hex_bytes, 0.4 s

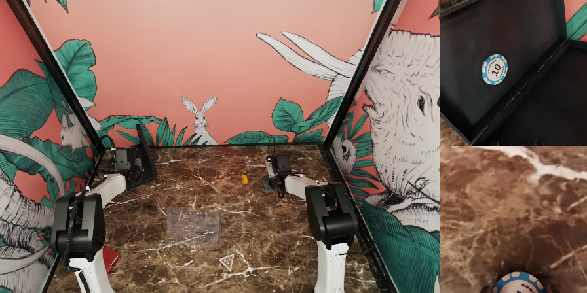R 210 872 595, -6 84 54, 99 -3 16, 39. L -369 793 622, -16 69 71, -4 -72 69, 23. Camera 893, -1 73 69, 100 2 0

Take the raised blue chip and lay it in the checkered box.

89B7FE7C480987C800A488008008007F78027FFBEA
